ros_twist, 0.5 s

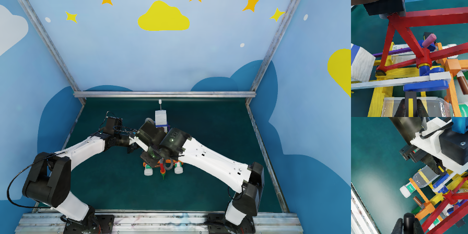R 216 45 235, 29 41 -86, 83 -57 0, 12. L 325 76 131, 14 -86 -49, -99 -8 -13, 11. Camera -99 -61 871, 63 -1 -78, -1 -100 0

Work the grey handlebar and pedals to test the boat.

right_twist: {linear: {x: 0.000, y: 0.000, z: 0.000}, angular: {x: 0.00, y: 0.00, z: 0.00}}
right_gripper: {position: 0.002}
left_twist: {linear: {x: -0.021, y: -0.001, z: 0.009}, angular: {x: 0.00, y: -0.02, z: 0.00}}
left_gripper: {position: 0.000}
